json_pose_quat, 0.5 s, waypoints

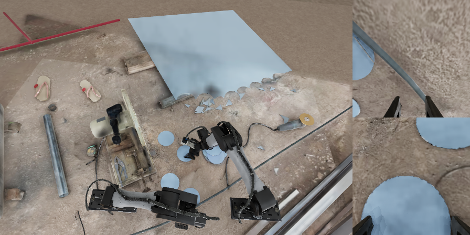R 370 -22 21, 1 67 -74, 97 -17 -14, 93. L -38 0 71, 0 2 -100, -99 12 0, 31. Camera -111 44 1224, 52 1 -85, 5 -100 2
{"right": {"position": [0.370, -0.022, 0.021], "rotation": [0.277, -0.732, -0.580, -0.226], "gripper": 0.093}, "left": {"position": [-0.038, 0.000, 0.071], "rotation": [0.006, -0.664, 0.748, 0.006], "gripper": 0.031}}

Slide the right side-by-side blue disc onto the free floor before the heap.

{"right": {"position": [0.313, -0.027, 0.006], "rotation": [0.274, -0.755, -0.569, -0.177]}, "left": {"gripper": 0.032}}
